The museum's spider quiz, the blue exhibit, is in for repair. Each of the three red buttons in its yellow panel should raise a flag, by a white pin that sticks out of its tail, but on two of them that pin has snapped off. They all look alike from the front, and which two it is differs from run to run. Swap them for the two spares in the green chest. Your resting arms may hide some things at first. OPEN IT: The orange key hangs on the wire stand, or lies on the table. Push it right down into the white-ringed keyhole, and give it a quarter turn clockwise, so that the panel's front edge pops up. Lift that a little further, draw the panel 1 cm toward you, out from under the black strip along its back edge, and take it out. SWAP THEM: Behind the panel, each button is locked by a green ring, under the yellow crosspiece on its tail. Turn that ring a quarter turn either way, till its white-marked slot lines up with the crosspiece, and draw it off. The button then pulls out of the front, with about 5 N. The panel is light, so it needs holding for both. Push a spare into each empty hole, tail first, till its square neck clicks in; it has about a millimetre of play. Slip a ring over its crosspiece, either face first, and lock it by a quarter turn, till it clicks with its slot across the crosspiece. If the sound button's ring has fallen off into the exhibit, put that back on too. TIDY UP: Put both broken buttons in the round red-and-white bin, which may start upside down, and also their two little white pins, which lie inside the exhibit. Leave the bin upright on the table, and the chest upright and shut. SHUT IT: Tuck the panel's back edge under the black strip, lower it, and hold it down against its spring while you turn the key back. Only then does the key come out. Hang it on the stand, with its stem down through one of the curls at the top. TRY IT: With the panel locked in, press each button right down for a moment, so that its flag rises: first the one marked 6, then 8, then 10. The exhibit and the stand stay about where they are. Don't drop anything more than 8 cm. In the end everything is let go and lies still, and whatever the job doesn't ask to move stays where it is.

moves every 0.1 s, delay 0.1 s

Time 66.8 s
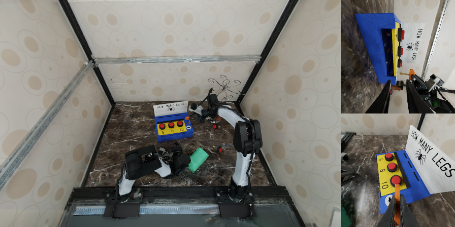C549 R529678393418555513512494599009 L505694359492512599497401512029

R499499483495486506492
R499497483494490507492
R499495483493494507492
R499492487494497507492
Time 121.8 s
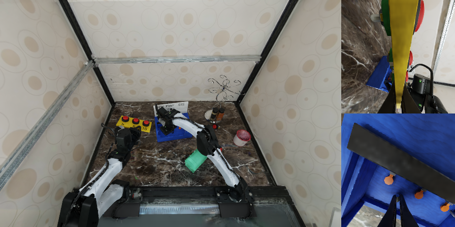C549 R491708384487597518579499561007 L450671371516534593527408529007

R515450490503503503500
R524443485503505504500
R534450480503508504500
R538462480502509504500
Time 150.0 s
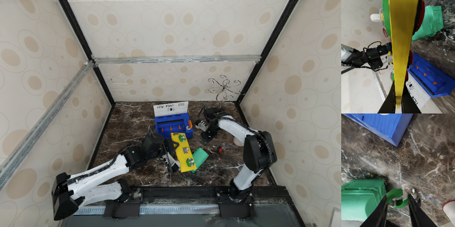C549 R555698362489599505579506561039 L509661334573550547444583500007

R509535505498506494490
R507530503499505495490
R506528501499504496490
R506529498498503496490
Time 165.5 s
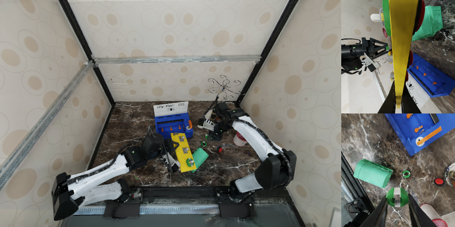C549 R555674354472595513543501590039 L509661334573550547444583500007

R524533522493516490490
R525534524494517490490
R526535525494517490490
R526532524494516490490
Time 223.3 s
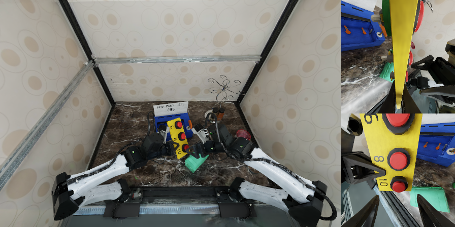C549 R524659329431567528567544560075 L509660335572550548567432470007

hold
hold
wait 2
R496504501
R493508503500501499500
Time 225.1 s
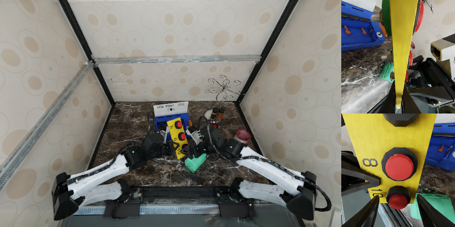C549 R518666332432567530568541561075 L509660335572550548567432470007

R499502502
R499503502
R499503501
R499502501
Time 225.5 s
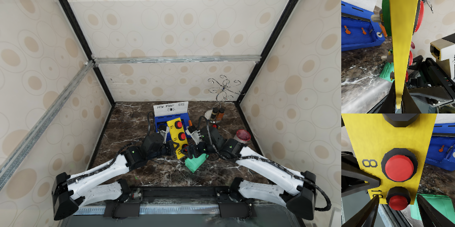C549 R518666332432567530568541561075 L509660335572550548567432470007

hold
hold
hold
hold
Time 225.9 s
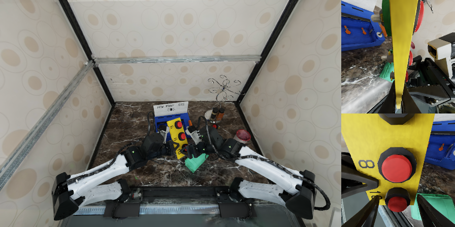C549 R518667332433567530569542559075 L509660335572550548567432470007

R500500500501500500460
R500500500501500500460
R500499500500500501475
R500500500500500501487
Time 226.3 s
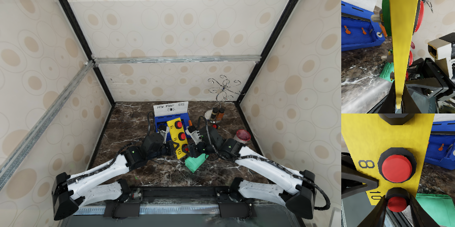C549 R518667333433568531569542559044 L509660335572550548567432470007

R500500500500500501487
R500500500500500501487
hold
hold
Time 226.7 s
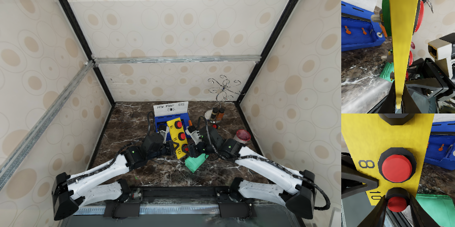C549 R518667333433567531569542560044 L509660335572550548567432471007

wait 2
R503497500
R506495499
R509492497
R512489495
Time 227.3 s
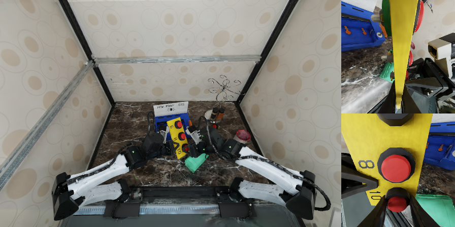C549 R518666333432567531569542559044 L509660335572550548567432470007

R515486493
R518483492 L498503500
R521480492 L496505501500498502492
R521479492 L495505502500498503492
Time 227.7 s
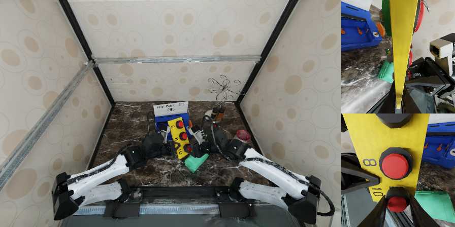C549 R521663331431566531568544559044 L510659334574548546564430469007

R515484493501499497490 L496505501
R509490495501499497490 L497504500
R505495497501499497490
R503495499
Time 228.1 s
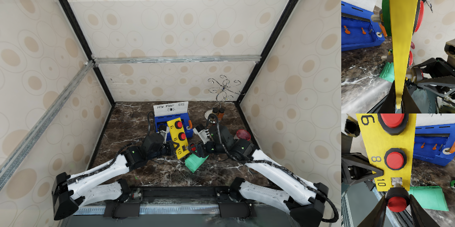C549 R526660330432567531569544558044 L509660334572550548567432470007

R502493500
R501492500
R501493501
R501496501
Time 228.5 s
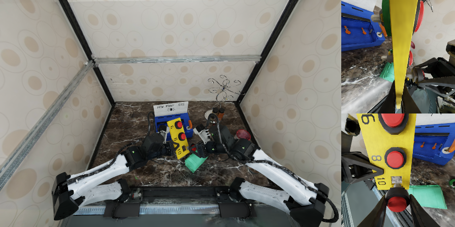C549 R526659329433567531569543558044 L509660334572550548567432470007

hold
hold
hold
L501499499
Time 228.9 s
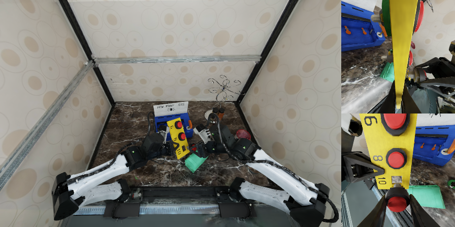C549 R526659329433567531569542559044 L509660335572551548567433470007

L501498500
R509502505498504498490 L501498500
R520506510496508496490 L501498500
R532510515494512494490 L501498500
R538513516493513492490 L501498500
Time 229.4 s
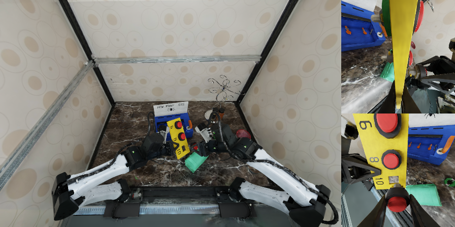C549 R530659332436569534573541555044 L509661335572551548568433470007

R538514512493512492490 L501498500
R538514511493510492490 L501498500
R538516511493509493490 L501498500
R538516511493509493490 L501498500
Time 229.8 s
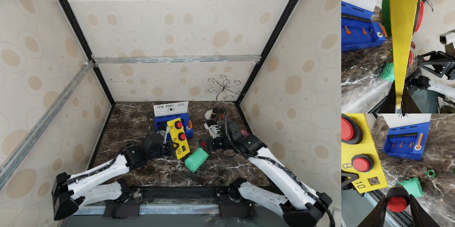C549 R541661338446574539583538541044 L509661335572551548567433470007

R536516510492508494490
R535515510492507495490
R536514511493506495490
R522511505494502497490
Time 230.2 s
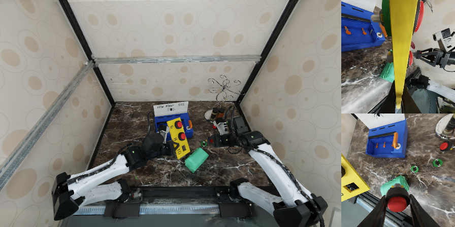C549 R557666344460581542591532524044 L509660335572550548567432470007

R521510505495502498490
R524511507494503498490
R534512511494506497490
R523510507495504498490
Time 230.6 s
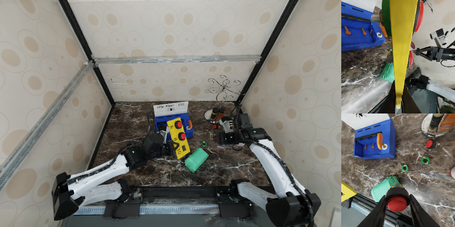C549 R567669348467585542595529516044 L509660335572550548567432470007

R521510506495503498490
R524510508495504498490
R534513513494507497490
R524512508495505498490
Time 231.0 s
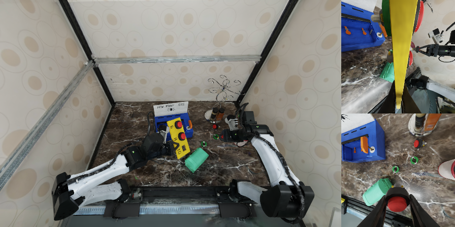C549 R577671353474587541596526508044 L509660335572550548567432470007

R524511508495505497490
R528510510495506496490
R537512515495508495490
R527512509495506496490
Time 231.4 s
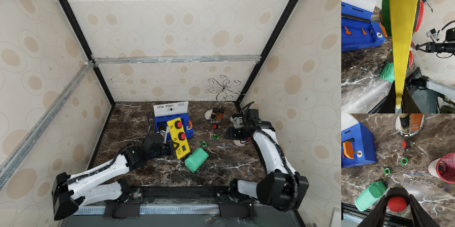C549 R586674357480590539598522499044 L509660335572550548567432470007

R527512509496506496490
R530510512496508496490
R538512517495510495490
R542514518494511494490
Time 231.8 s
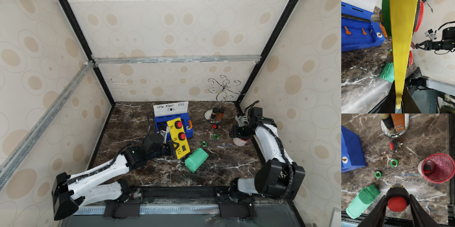C549 R596677360487592536598518490044 L509660335572550548567432470007

R541515517494512493490
R539513515494512493490
R530511511496510495490
R526510509496510496490
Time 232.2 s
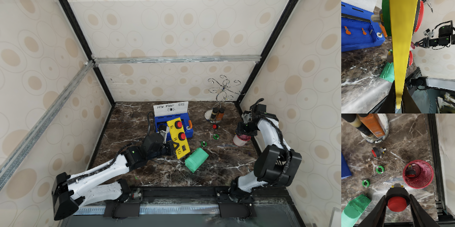C549 R609680366498595532597510479044 L509660335572550548567432470007

R523509507496510497490
R521509507495510497490
R519509506495510497490
R515509503496509498490
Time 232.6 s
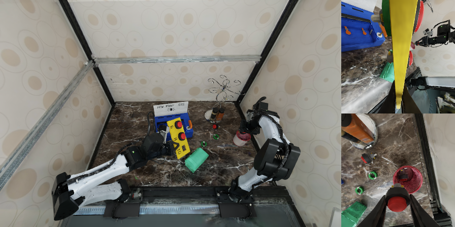C549 R615682369503595530596505473044 L509660335572550548567432470007

R513509501496508499490
R510508500497507500490
R509508500497506500490
R508508500497506500490
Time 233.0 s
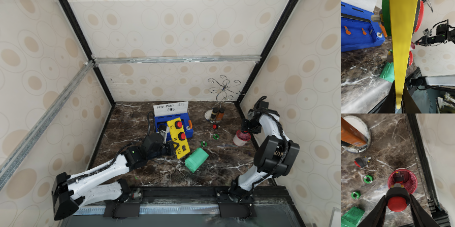C549 R619683371508596528595502467044 L509660335572550548567432470007

R509508501497507499490
R510508501497507499490
R507507500497506500490
R505507499497505500490
